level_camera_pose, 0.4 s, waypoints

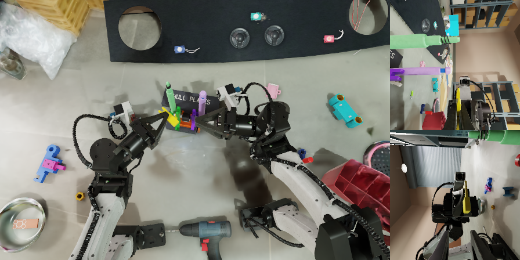R 13 553 202, -100 0 9, 0 100 5, 26. L -85 568 224, 68 3 73, 5 -100 -1, 4. Camera 829, 0 95 31, 100 0 0
R503638300400500509500600505026 L479642306568503573505400499004

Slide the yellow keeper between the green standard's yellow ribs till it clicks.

R503635301401497511498600509026 L482635307572493569501401488000
